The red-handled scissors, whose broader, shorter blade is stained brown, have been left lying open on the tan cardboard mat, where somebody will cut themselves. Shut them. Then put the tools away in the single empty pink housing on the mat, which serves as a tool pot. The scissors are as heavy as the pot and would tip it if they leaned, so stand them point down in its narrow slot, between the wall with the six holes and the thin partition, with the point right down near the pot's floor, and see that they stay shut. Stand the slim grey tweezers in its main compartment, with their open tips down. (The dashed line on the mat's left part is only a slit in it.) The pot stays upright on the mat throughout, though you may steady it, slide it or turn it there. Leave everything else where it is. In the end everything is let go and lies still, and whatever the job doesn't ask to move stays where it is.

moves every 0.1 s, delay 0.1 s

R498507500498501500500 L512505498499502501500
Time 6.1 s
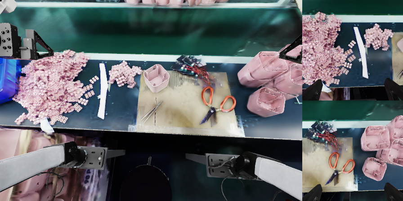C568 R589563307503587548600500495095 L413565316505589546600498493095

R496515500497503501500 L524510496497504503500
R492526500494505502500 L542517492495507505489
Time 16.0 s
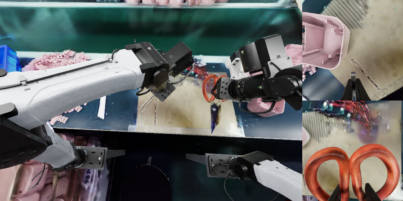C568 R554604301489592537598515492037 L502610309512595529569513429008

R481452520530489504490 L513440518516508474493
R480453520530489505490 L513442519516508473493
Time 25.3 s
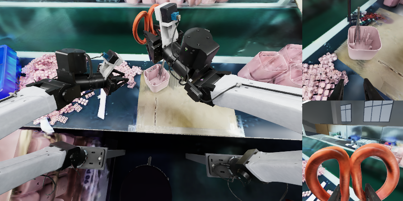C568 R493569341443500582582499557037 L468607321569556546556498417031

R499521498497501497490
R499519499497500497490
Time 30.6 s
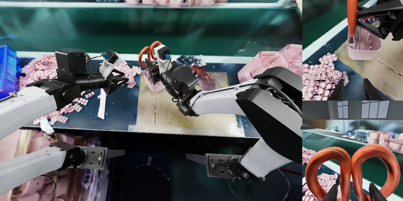C568 R493599340446502584584499554049 L468607321569556546556498417032

R500503500499500499490
R500503500499500499494
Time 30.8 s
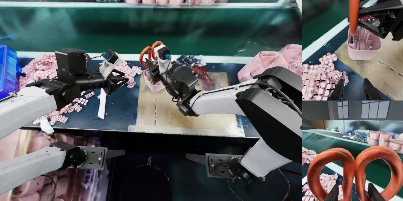C568 R493599340446501584584499554042 L468607321569556546556498417032

R500503500
R500503500
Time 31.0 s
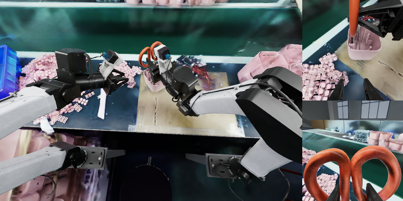C568 R493599340446501584584499554040 L468607321569556546556498417032

R500503500
R501501500500500500500
R503498501
R505495501502500501500
R508491501503500502500
R510487498505500503500
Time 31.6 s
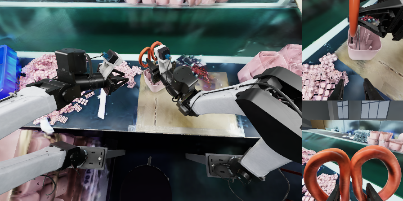C568 R493599340446501584584499554040 L468607321569556546556498417032

R513482496506500504500
R516477489507500504500
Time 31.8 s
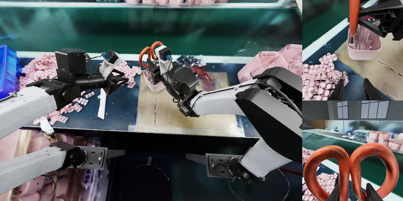C568 R495600340447501585585499553040 L468607321569556546556498417032

R517472483507499504500
R519465475506499504500
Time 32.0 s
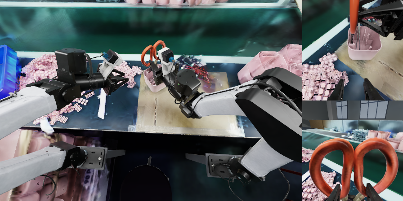C568 R497601338448502585585499552040 L468607321569556546556498417032

R519460474506499504500
R516463477504499503500
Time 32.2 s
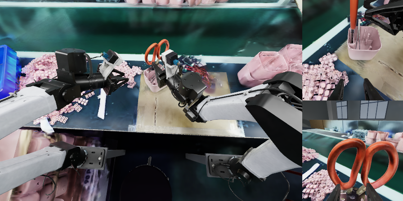C568 R500598334447500585585499553040 L468607321569556546556498417032

R513473481502499501500
R511484484499499499500
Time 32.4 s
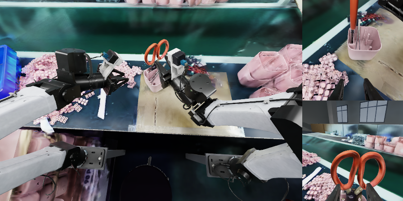C568 R503592331448497585585499552040 L468607321569556546556498417032

R510492485497499498500
R508493487497499498500
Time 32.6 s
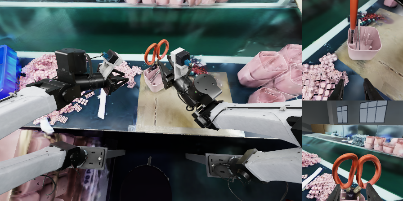C568 R505590329448497585585499552040 L468607321569556546556498417032

R506493488
R505493489498499499500
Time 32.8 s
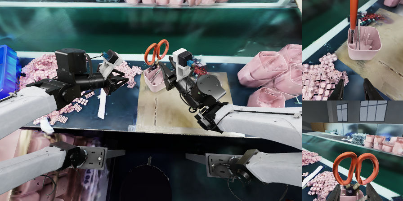C568 R506589327447499585585499553040 L468607321569556546556498417032

R504494489
R504492489499499499500
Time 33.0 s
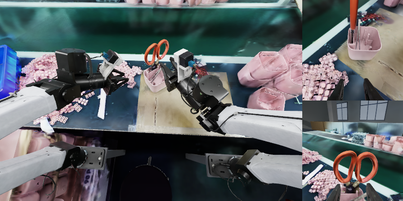C568 R507589326447501585585499553040 L468607321569556546556498417032

R504492490
R503492492
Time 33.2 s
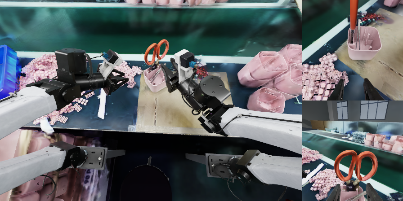C568 R507589325447502585585498553040 L468607321569556546556498417032

R502493494
R501495496
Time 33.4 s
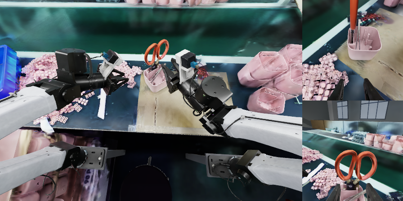C568 R508589324447502585585498553040 L468607321569556546556498417032

R501494496
R501493496
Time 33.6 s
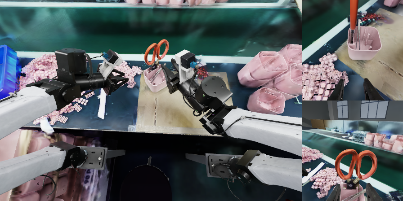C568 R508589324447503585585498553040 L468607321569556546556498417032

R501493496
R501493497
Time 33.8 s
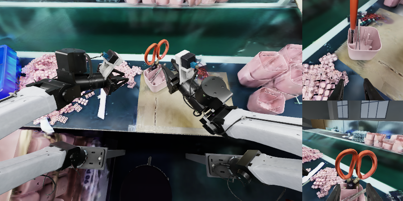C568 R508589323447503585585498553040 L468607321569556546556498417032

R501495498
R500498499
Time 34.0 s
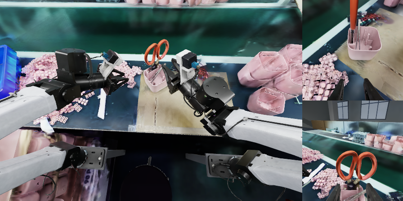C568 R508587323447502584584498553040 L468607321569556546556498417032

hold
hold
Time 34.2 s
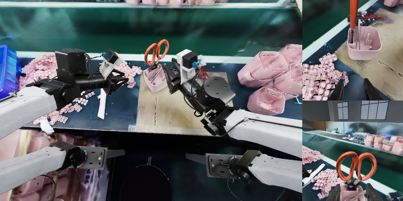C568 R508587323446501584584498554040 L468607321569556546556498417032

hold
hold
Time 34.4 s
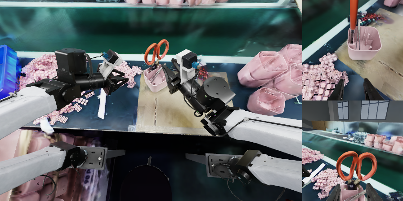C568 R508587323446502584584498554040 L468607321569556546556498417032

hold
hold
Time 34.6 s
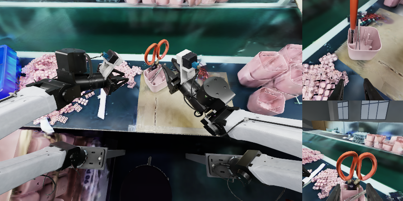C568 R508587323446502584584498554040 L468607321569556546556498417032

hold
hold
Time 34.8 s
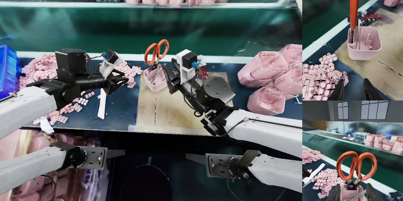C568 R508587323446502584584498554040 L468607321569556546556498417032

hold
hold
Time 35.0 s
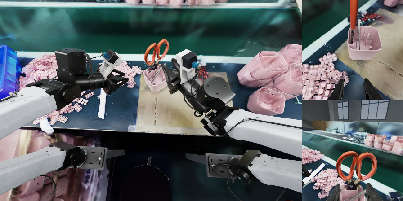C568 R508587323446502584584498554040 L468607321569556546556498417032

hold
hold
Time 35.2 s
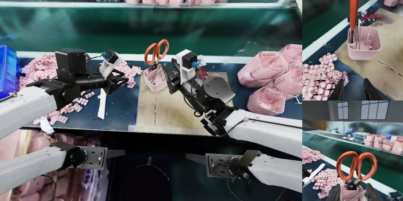C568 R508587323446502584584498554040 L468607321569556546556498417032

done
